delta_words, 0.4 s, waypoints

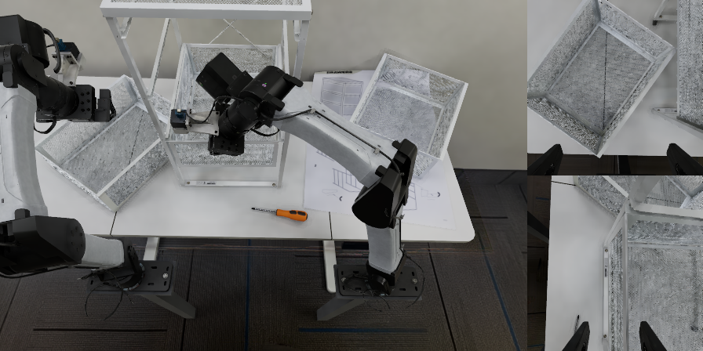R -100 578 414, -47 86 19, 0 -21 98, 45. L -363 525 450, 0 89 46, 100 -1 1, 95. Camera 828, 1 87 50, 100 -2 0

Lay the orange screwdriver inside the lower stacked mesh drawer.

R right 30 up 25 near 52 tipaway 10 cw 1 tipright 1 open 1 L right 0
